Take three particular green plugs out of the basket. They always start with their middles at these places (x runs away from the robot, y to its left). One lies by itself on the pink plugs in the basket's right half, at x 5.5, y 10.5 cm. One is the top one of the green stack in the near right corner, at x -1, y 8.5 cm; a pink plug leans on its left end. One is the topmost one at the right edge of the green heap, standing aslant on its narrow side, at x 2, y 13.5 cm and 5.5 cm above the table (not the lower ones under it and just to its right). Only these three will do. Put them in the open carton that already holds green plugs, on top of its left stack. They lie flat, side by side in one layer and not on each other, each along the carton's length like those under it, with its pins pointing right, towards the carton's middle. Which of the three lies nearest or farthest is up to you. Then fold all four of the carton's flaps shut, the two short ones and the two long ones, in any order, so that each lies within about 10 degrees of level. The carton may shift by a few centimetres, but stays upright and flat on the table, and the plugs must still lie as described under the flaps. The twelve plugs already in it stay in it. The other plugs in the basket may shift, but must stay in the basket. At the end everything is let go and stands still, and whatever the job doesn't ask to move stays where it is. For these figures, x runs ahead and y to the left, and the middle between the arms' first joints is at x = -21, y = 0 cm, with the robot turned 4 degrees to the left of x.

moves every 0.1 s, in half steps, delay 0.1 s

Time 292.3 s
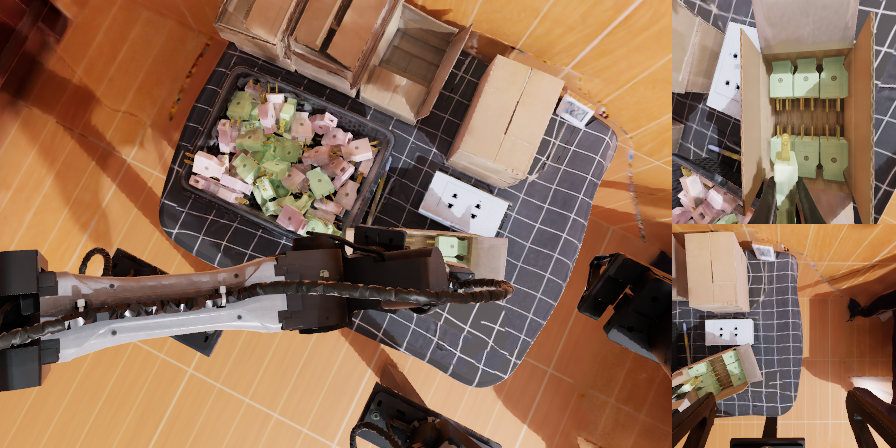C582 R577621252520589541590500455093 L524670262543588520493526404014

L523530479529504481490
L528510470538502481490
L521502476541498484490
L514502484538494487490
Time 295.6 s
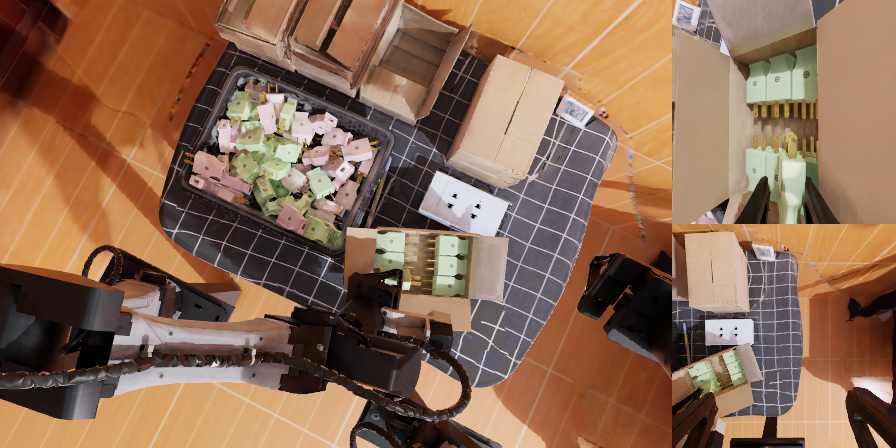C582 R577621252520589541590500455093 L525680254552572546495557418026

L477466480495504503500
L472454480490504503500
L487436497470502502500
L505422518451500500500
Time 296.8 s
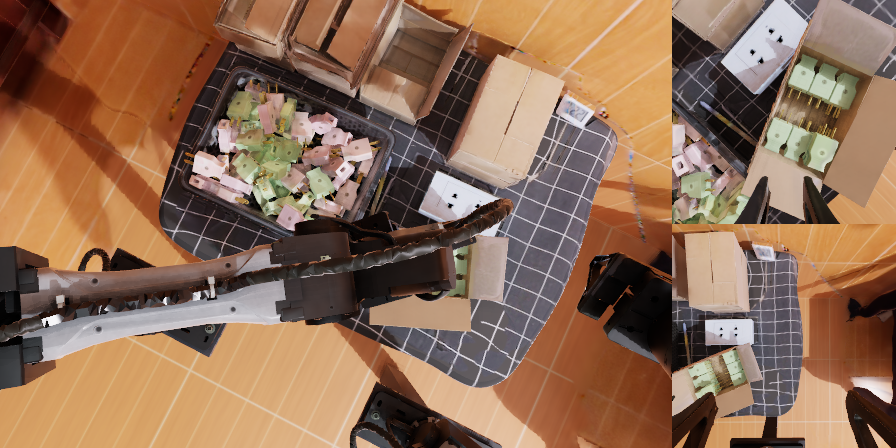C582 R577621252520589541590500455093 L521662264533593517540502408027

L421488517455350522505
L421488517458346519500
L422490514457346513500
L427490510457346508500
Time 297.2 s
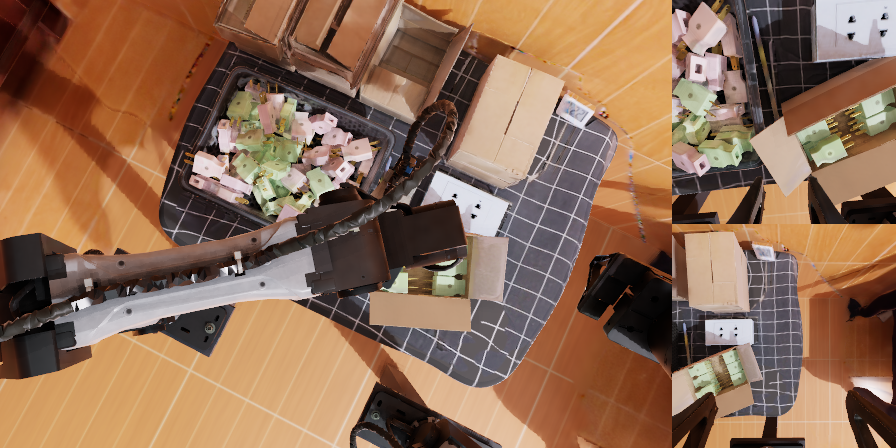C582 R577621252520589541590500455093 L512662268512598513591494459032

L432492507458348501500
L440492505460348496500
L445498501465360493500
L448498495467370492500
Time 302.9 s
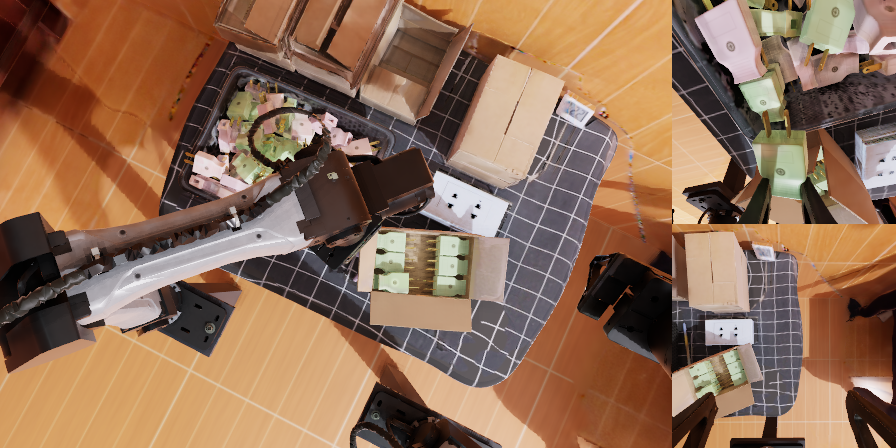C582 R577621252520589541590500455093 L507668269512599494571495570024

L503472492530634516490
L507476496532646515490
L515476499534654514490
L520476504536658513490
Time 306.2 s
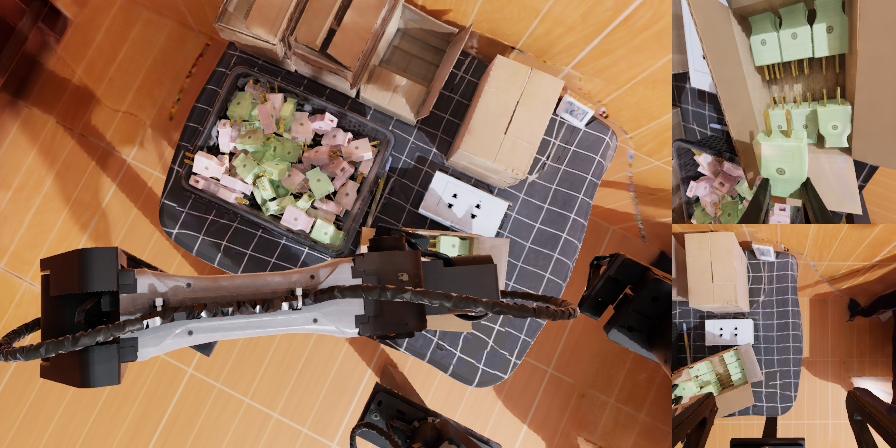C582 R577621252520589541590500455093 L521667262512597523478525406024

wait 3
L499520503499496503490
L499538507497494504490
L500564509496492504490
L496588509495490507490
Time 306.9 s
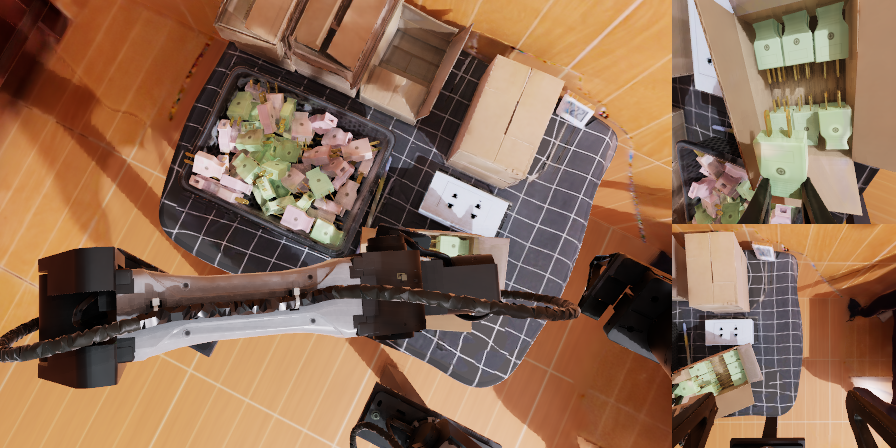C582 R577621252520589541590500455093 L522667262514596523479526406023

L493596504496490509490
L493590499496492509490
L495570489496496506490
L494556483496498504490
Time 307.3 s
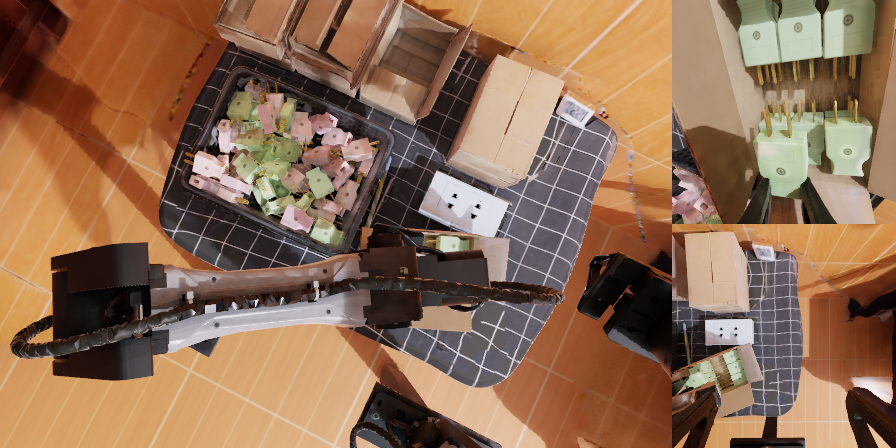C582 R577621252520589541590500455093 L522677263511597523481525405023

L491544482496498506490
L487538482496498506490
L484536481497498508490
L482536482497498508490
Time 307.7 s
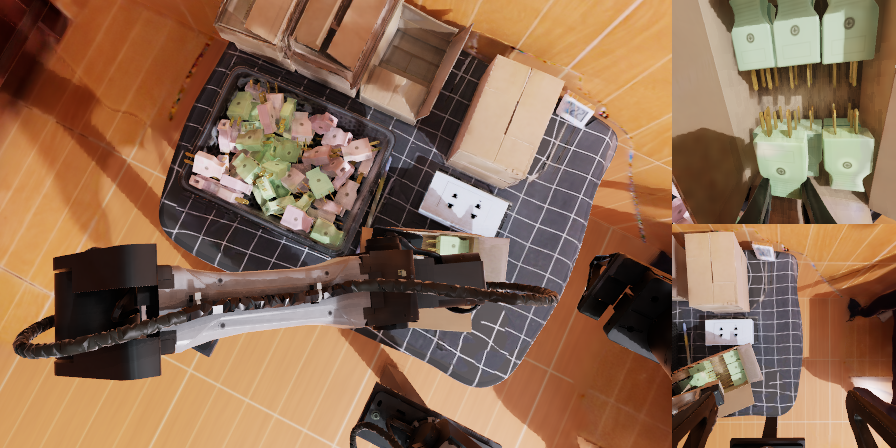C582 R577621252520589541590500455093 L522679263513596523482525405023

L482532487497498508490
L484528490497498508490
L485526492497498508490
L485526492497500508490
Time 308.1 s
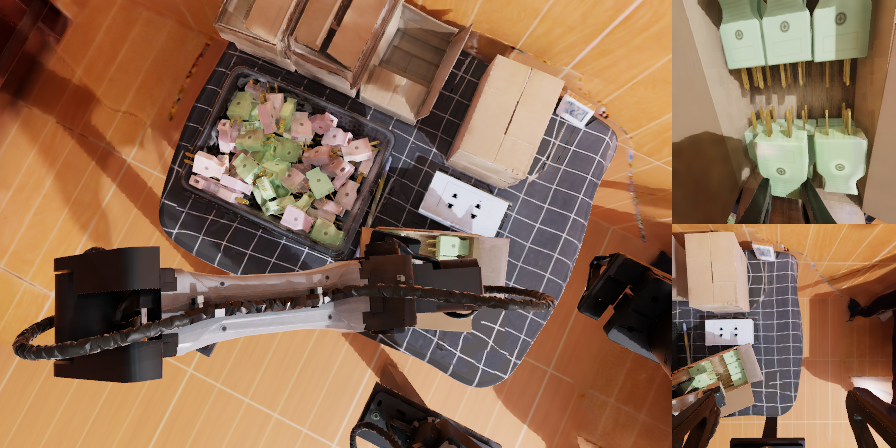C582 R577621252520589541590500455093 L522680262512596523483525405023

L487526491497500508490
L487524493499500507490
L493518495
L494514496
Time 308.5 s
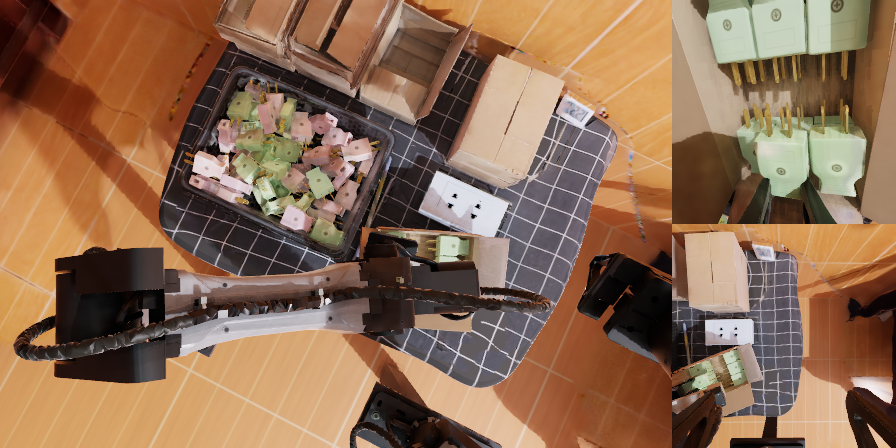C582 R577621252520589541590500455093 L520682261511597523482525405023

L497508499
hold
hold
hold
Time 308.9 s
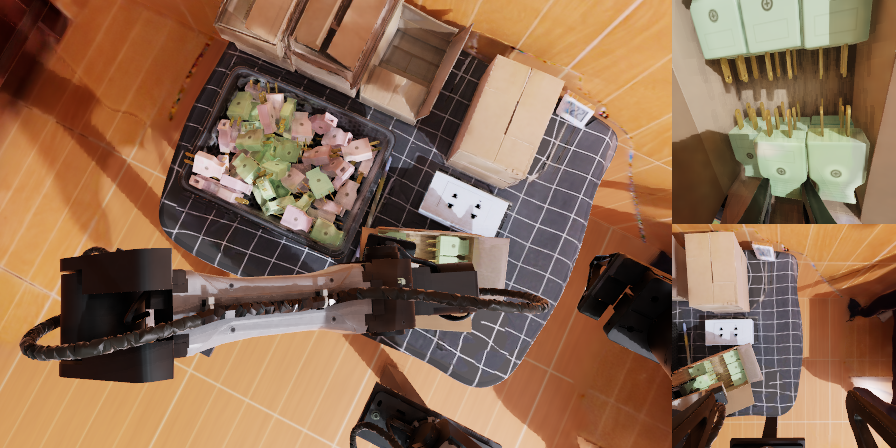C582 R577621252520589541590500455093 L520683261509597523482524405023

hold
L499500503498500501514
L501500506498500501505
L500500509
L499500507
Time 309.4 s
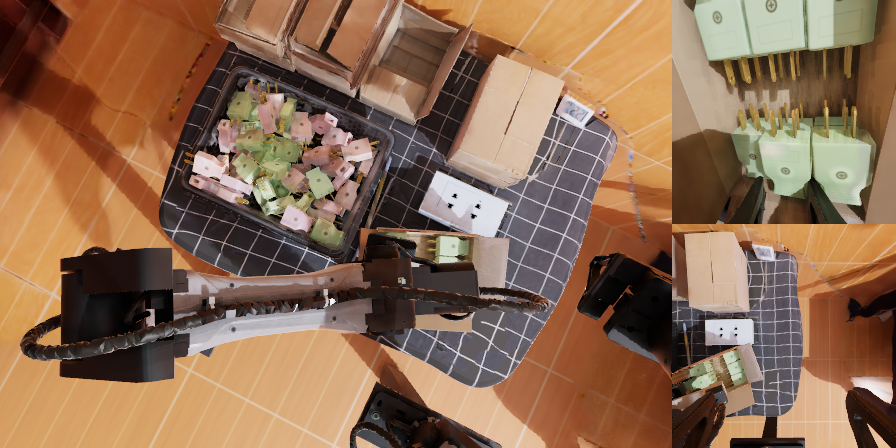C582 R577621252520589541590500455093 L520683261509597523482524405030

L497484508
L497472508
L499442507
L501414506
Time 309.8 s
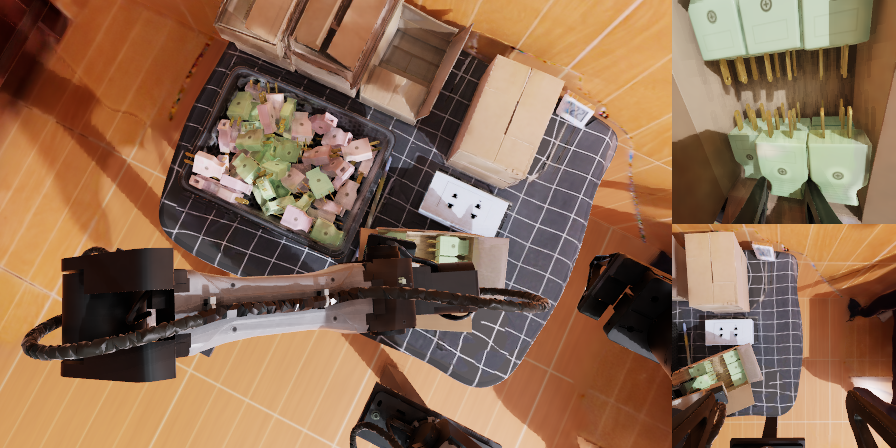C582 R577621252520589541590500455093 L520683261509597522482523404028

L491384518495492498500
L474366529490486498500
L432402565475462495519
L398446591462442492519
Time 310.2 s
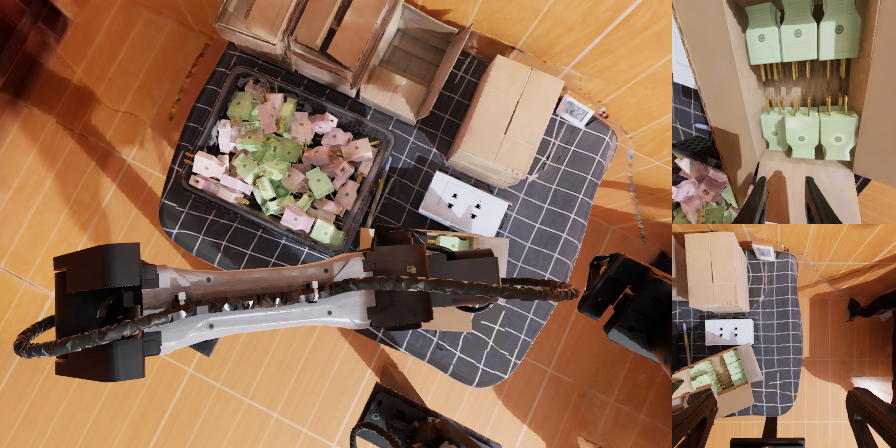C582 R577621252520589541590500455093 L521669264510598519487521403032

L372488602453430495524
L377510593446430496515
L401514570448440490518
L421510557455446487511
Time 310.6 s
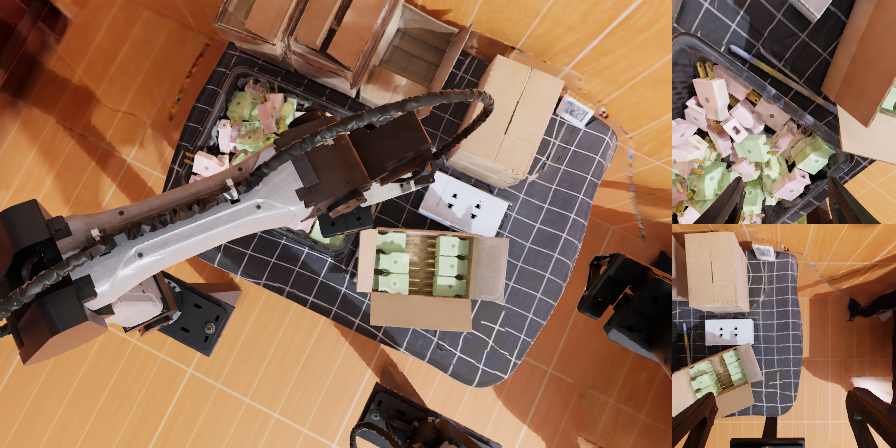C582 R577621252520589541590500455093 L502668284508600502527500404063

L453522531466464486508
L477536512476476488500
L498542492484492490500
L511538490492498493500
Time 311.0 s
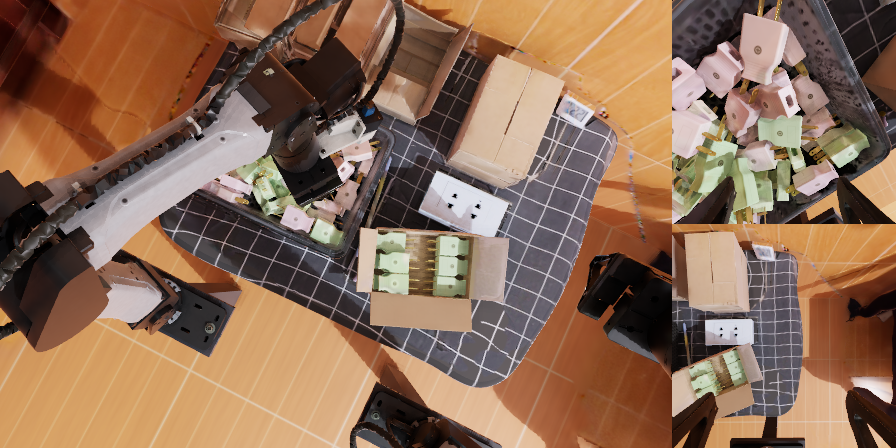C582 R577621252520589541590500455093 L493673291512599488548484414073

L513518495496500493500
L512504501499500494500
L507498501
L504496500
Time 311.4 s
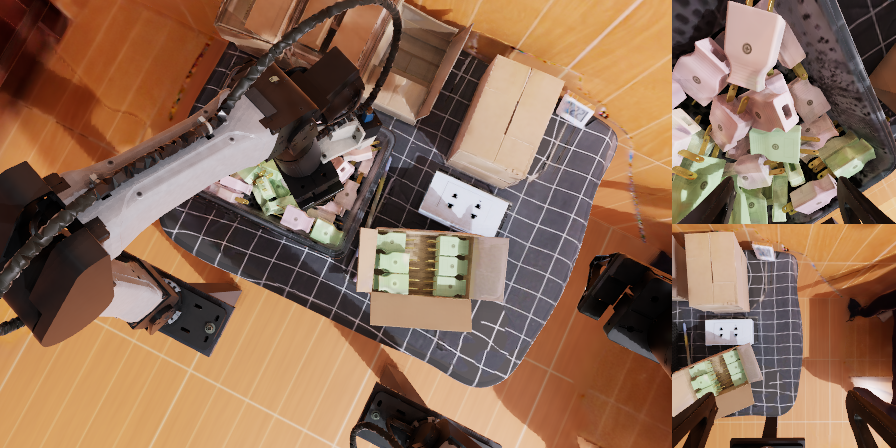C582 R577621252520589541590500455093 L494677290514598486548481414073

L502498499
L501498497
hold
hold
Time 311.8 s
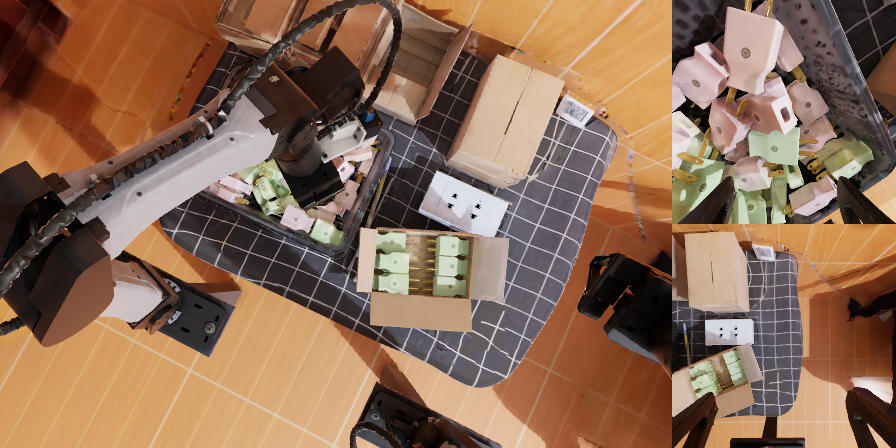C582 R577621252520589541590500455093 L494677290515598486548480414073

hold
hold
hold
L497508499504500491500
L496518500508502485500
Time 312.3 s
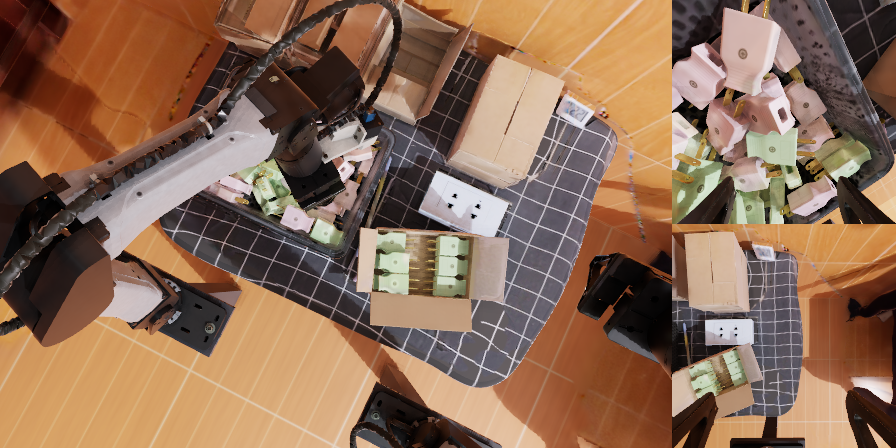C582 R577621252520589541590500455093 L495677290516598486548480415073

L500526500511502481500
L511520508513502478500
L522512513512502480500
L523510511511502486500
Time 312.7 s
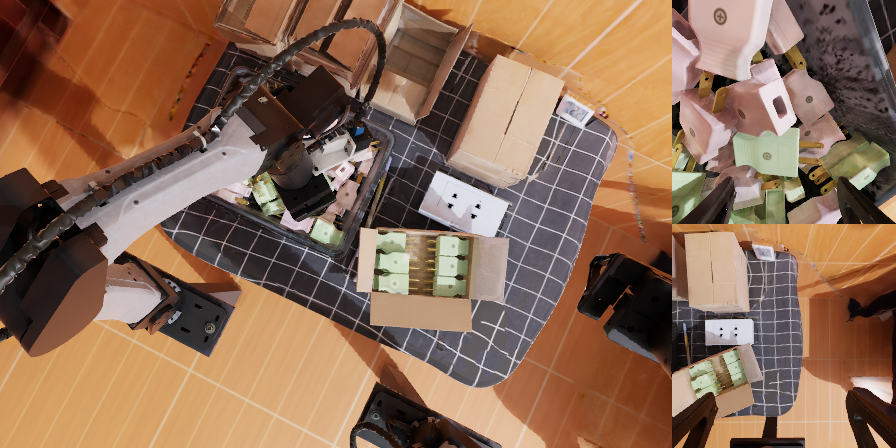C582 R577621252520589541590500455093 L492683287520597486547478414073

L521508510508502489500
L518510509507502492500
L510512506504500496500
L504512504
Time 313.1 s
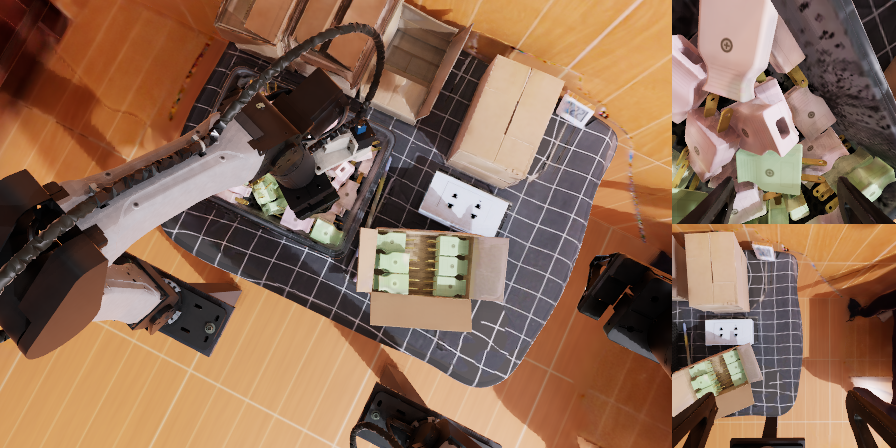C582 R577621252520589541590500455093 L494684289524596489546479414073

L504508504
L504506503
L504504503
L503502501
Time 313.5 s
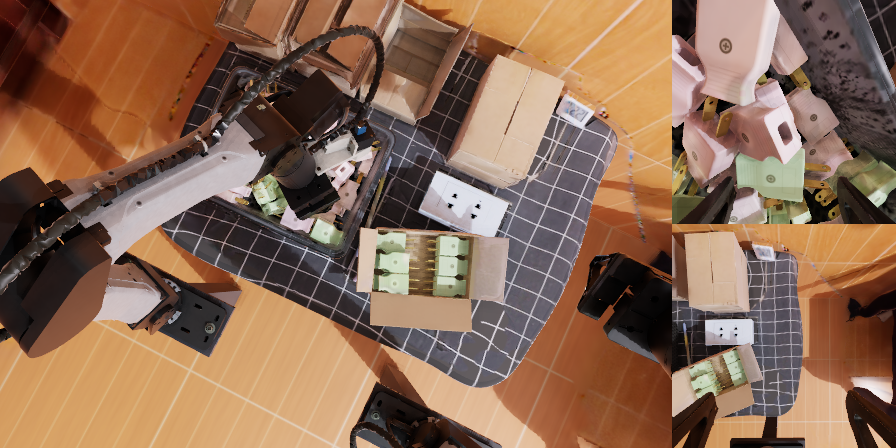C582 R577621252520589541590500455093 L495685289524596489546479414073

hold
hold
hold
R501508502500500504495 L503502501503500501476
R503518501499502507495 L503504501503500501476
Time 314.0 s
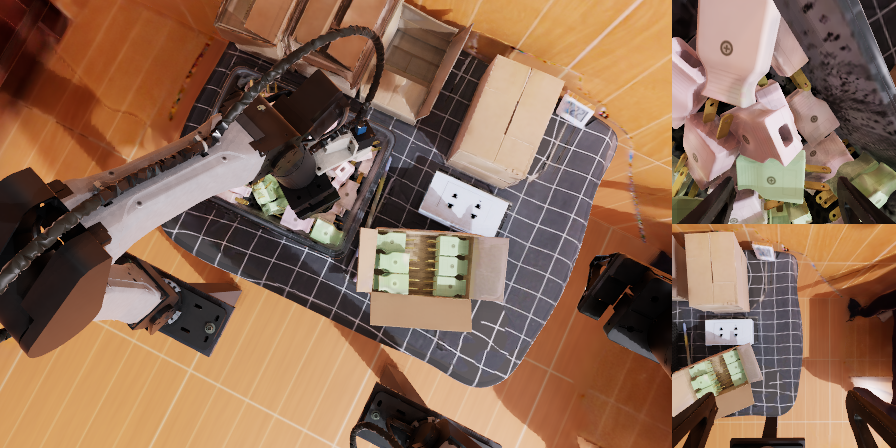C582 R577621252520589541590500455092 L495685289525596490546479413068

R504536503497502517488 L503504501503500501488
R504552504496502524491 L501504502500500500490
R505568506496504531483 L502504504500500500490
R503578510498502537487 L504504503502500499490
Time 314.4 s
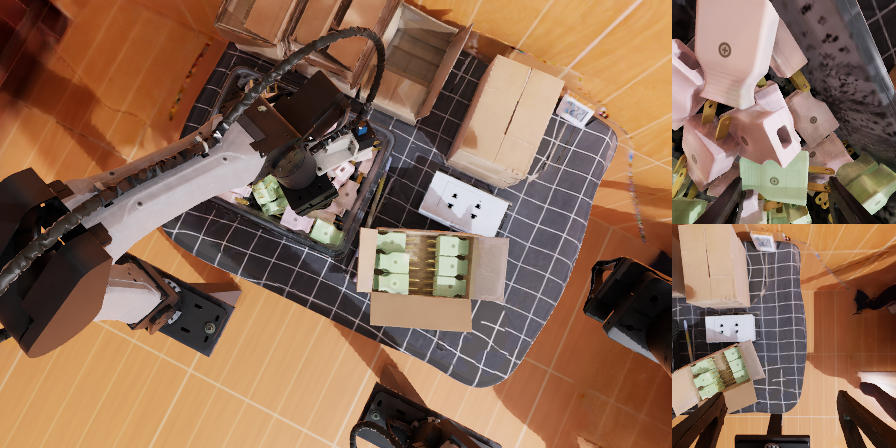C582 R578626251514591538588506453077 L495685289525596490545479413060

R501582511497502539480 L500492500
R502580513500502540487 L498478496501500502490
R500580513500502540481 L498446496
R497580513500502540487 L499414498
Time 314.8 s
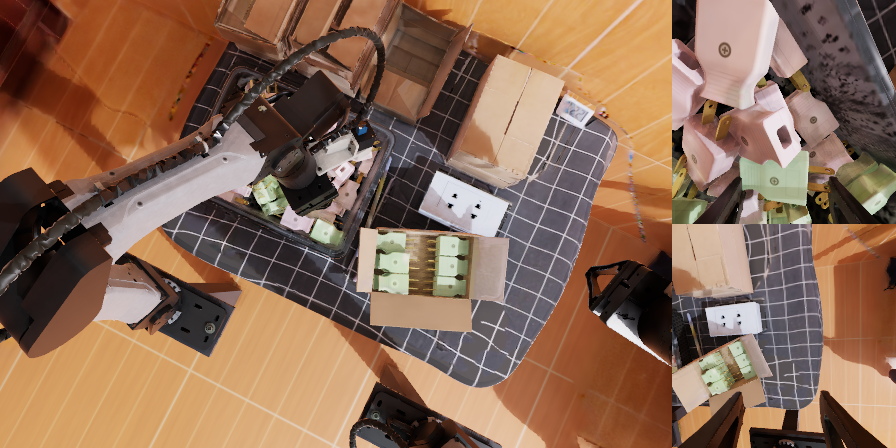C582 R579640251498594534583521449052 L495685289524596489545479413060

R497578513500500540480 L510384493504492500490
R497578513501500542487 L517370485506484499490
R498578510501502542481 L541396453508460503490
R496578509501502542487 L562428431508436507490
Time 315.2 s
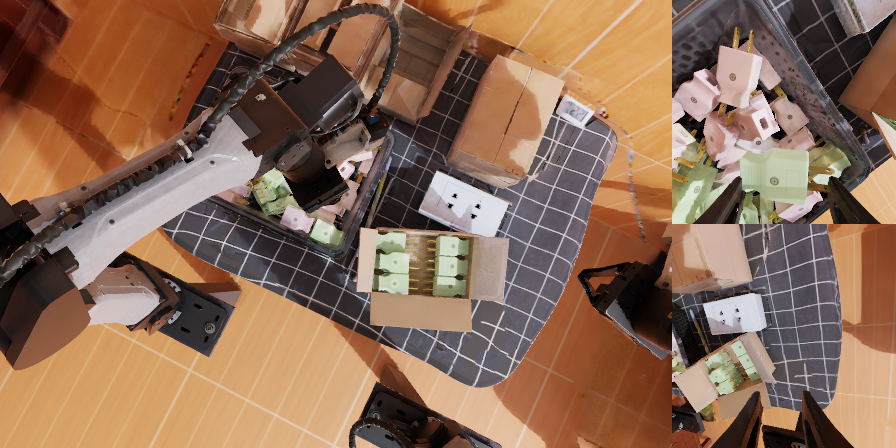C582 R580653252480593532576535445027 L500671288526596492548480414057

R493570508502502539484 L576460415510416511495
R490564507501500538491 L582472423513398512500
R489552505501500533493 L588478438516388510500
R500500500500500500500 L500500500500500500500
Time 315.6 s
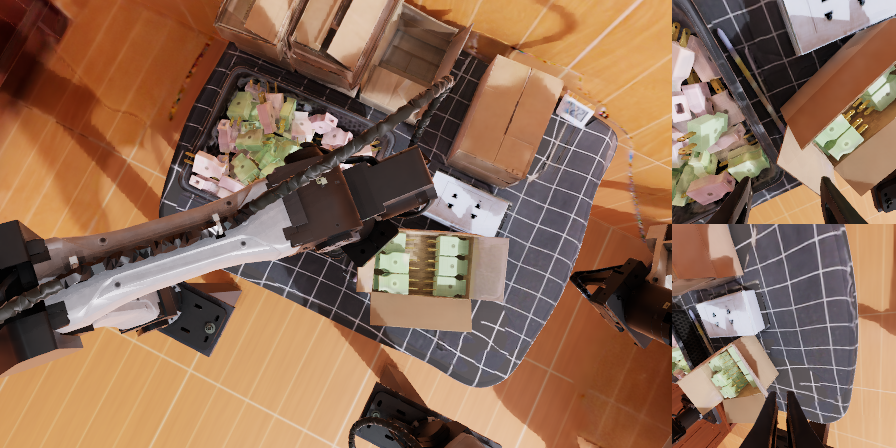C582 R581665253465588531567547442007 L514665270521598502570486430050

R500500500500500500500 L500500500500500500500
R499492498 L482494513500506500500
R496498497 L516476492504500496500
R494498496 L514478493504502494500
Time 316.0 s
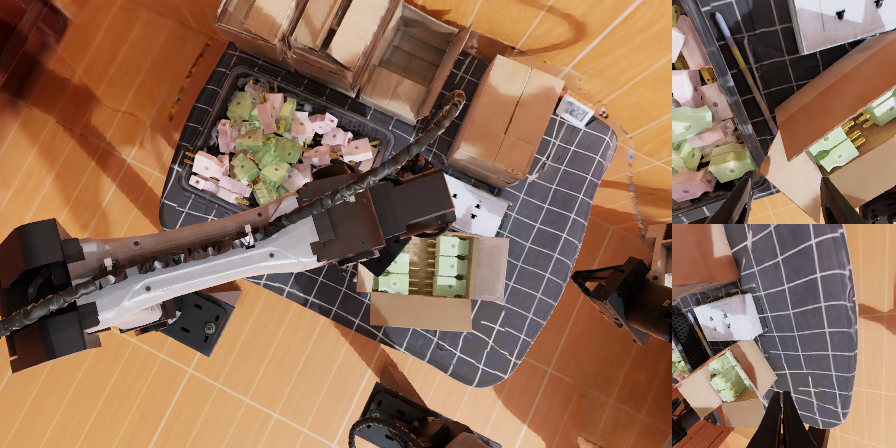C582 R582666253465588532567547443003 L515668268518598502575488435050

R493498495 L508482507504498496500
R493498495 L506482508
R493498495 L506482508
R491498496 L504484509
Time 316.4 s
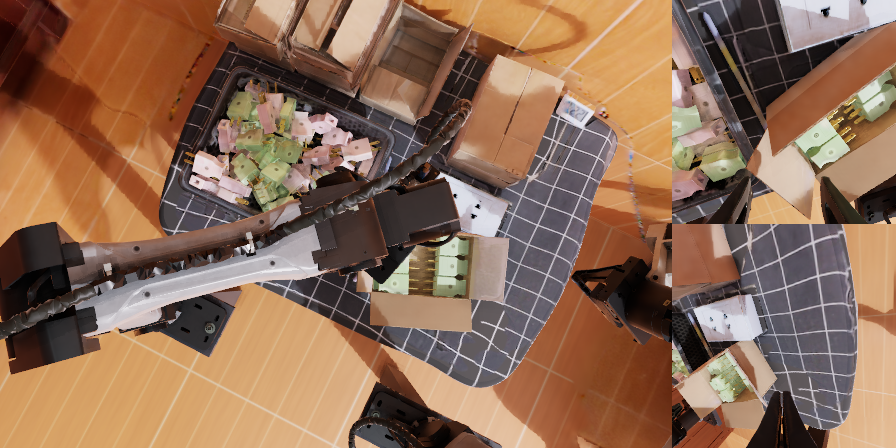C582 R583666253465588532567547443003 L516667267519598502574487434050

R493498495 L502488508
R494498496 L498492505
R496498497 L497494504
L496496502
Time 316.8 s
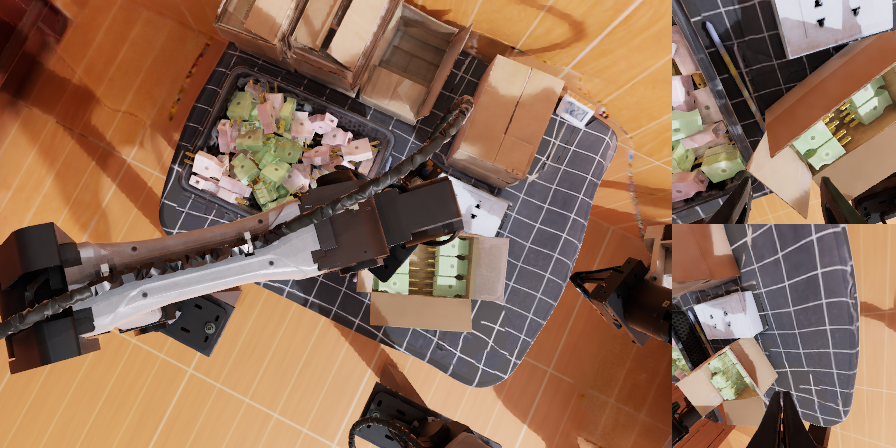C582 R582666253464588531566548442003 L517666268520598503574487434050

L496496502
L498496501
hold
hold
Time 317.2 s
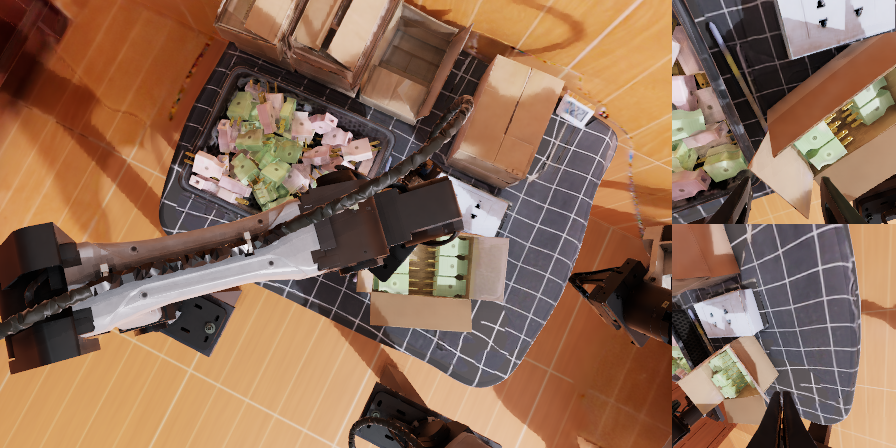C582 R581666253463588531566548442003 L516666268520598504574488434050

hold
L494494505503488496500
L487494509505476493500
L471494522511448486494
L454500530515426481494
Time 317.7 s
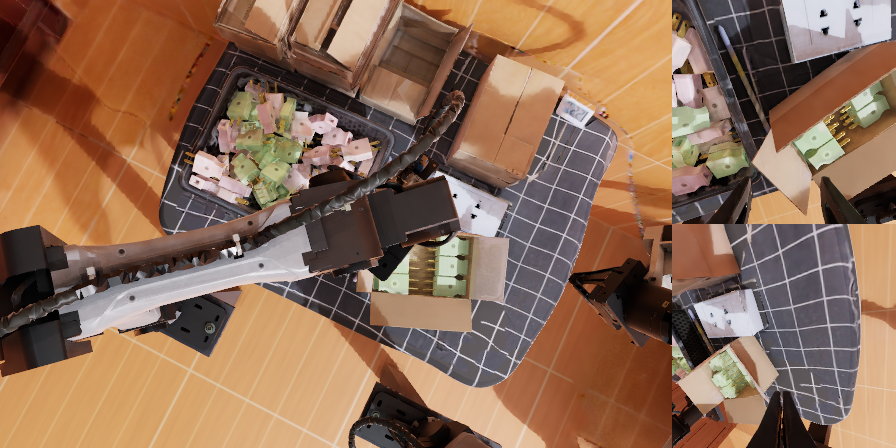C582 R581666253463588531566548442003 L515664269522597507578486439048

L443506542521398476492
L443506551526380471494
L444514557529368468492
L442520563531360464494
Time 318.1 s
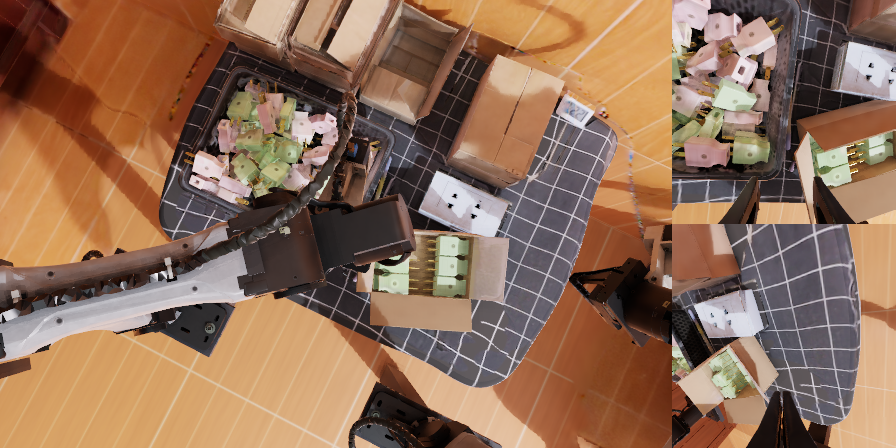C582 R582666253464588531566548442003 L505663274524593528596481479038

L442530563532366466493
L441532561531372469495
L453540562527398473500
L463554564521420480500
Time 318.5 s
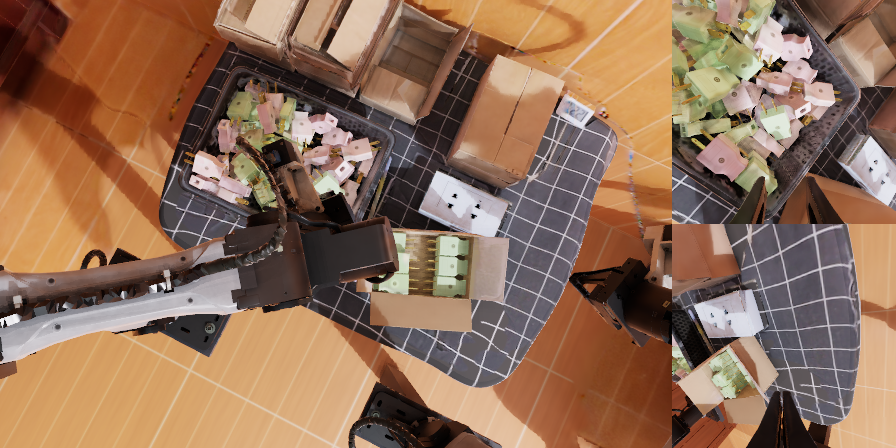C582 R582666253464588531566548442003 L497665282512584552587465535030

L472560552513452491500
L483554542508472498500
L492538524505488502500
L496528513504496503500
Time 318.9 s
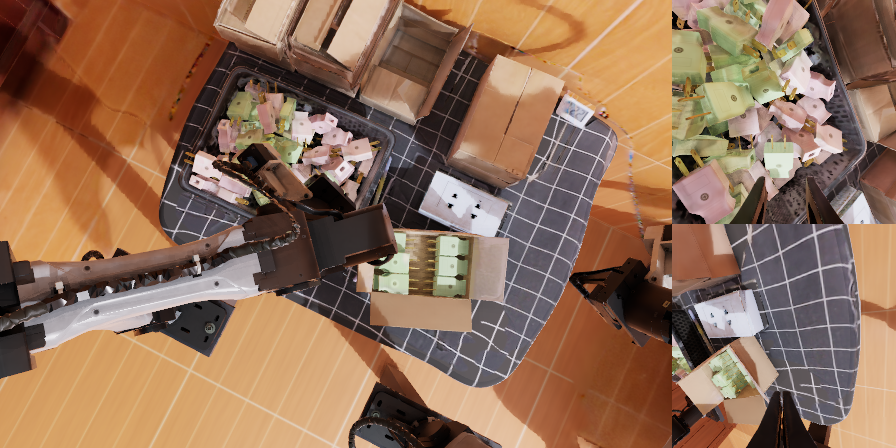C582 R582666253464588531566548442003 L494671289505580559572456554029

L492524506503498505500
L487524505502498508500
L484524504503498510500
L483524502501498511500
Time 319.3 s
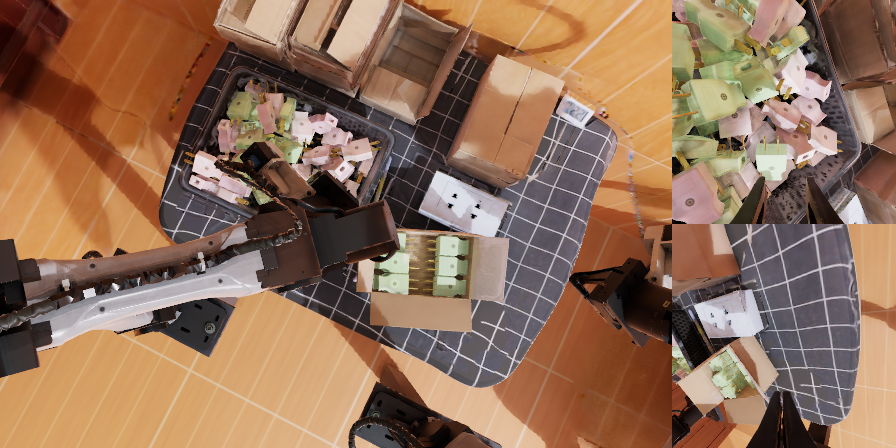C582 R582666253464588531566548442003 L496671290506580560571454554029

L486520503501498511500
L492512502501500506500
L494506501
L496502500
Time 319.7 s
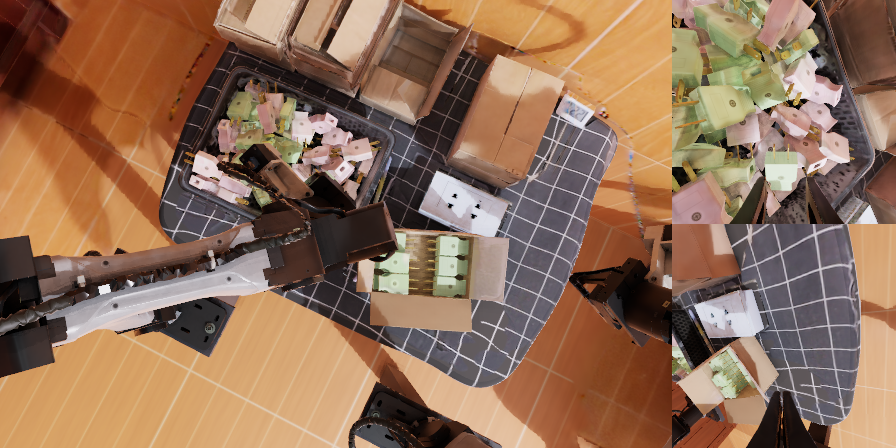C582 R582666253464588531566548442003 L494674290502580561572457554029

hold
hold
hold
L500506509
L499516516503500501500
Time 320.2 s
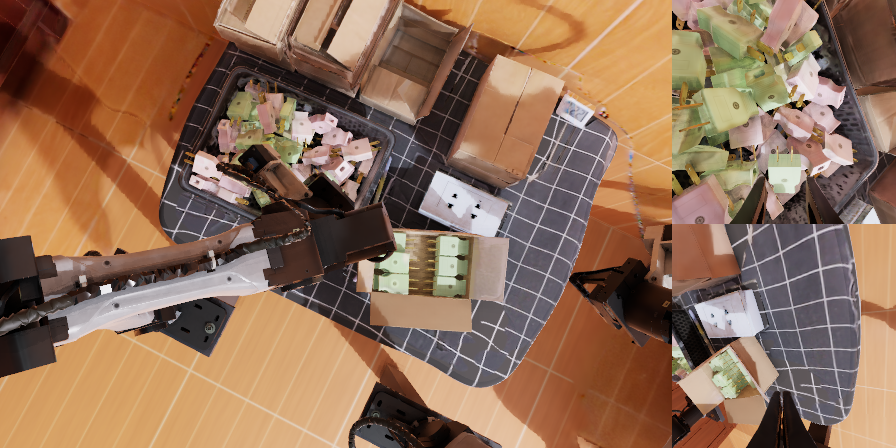C582 R582666253464588531566548442003 L493674290502579561572457554029

L499524521
L503528519
L506526517
L507522514
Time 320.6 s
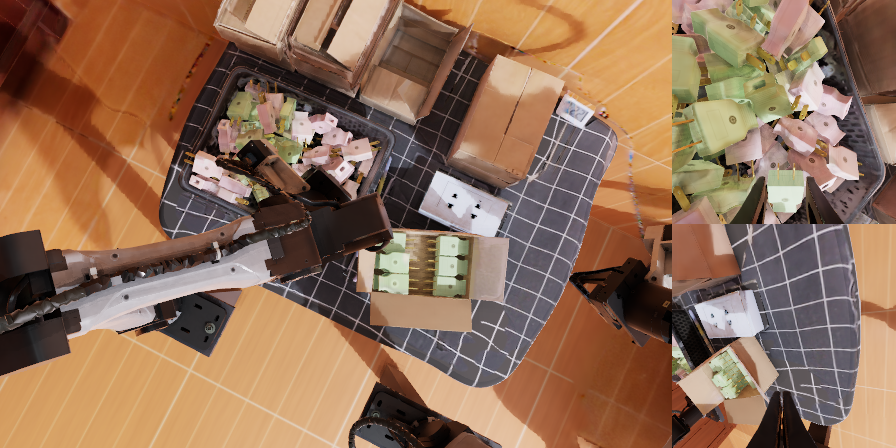C582 R582666253464588531566548442003 L492677293501579562571456555029

L507516510
L506514508
L504512504
L504512503
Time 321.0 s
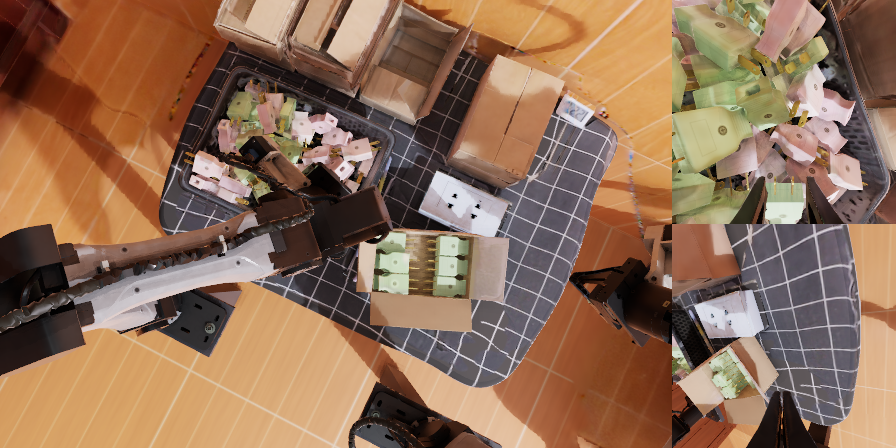C582 R582666253464588531566548442003 L493679295501578562571456555029

L503510501
L504510498
L501508497
L501508497
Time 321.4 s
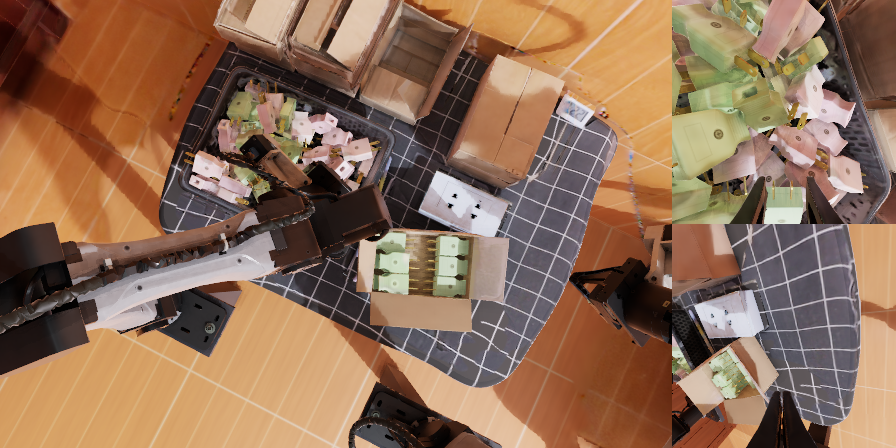C582 R582666253464588531566548442003 L493680296501578562571456554029

L501506497
L501506497
L501504497
L501502497
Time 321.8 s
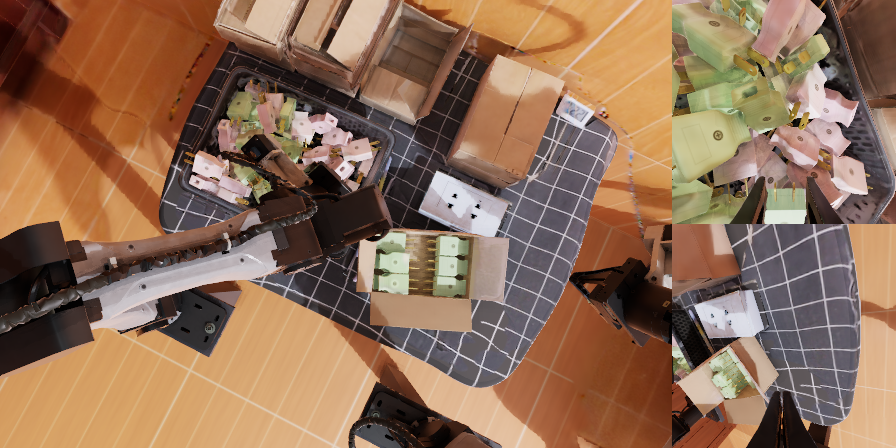C582 R582666253464588531566548442003 L493680296501578562573457554029

hold
hold
L501502497499500498478
L502502499499500498478
L502502499499500498490
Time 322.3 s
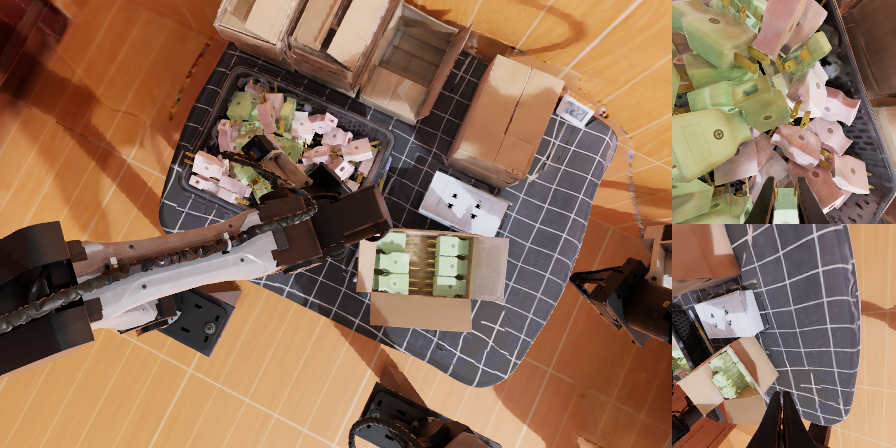C582 R582666253464588531566548442003 L493680295501579562573457554016

L502502499499500498494
L504502498499500498494
L504502498499500498494
L496494502
L489484505498500501490
L487460505
L486434507
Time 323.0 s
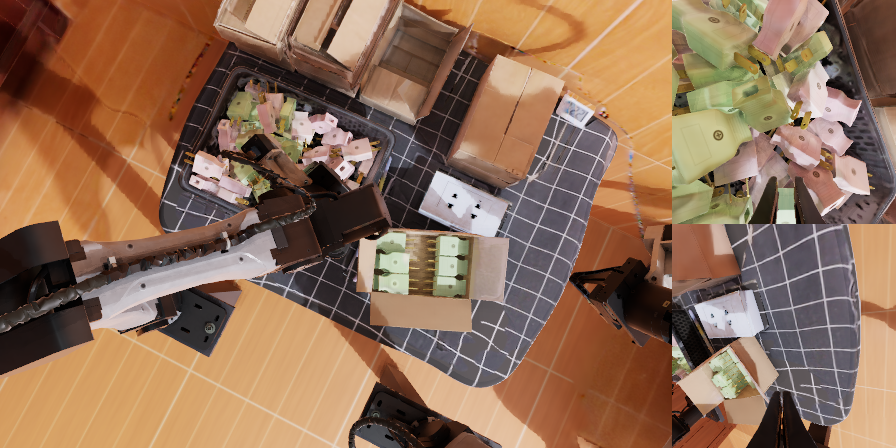C582 R582666253464588531566548442003 L492680296501579561572457554014

L501406497497514504490
L516388487493528508490
L537408466478560522490
L548436444465588538490
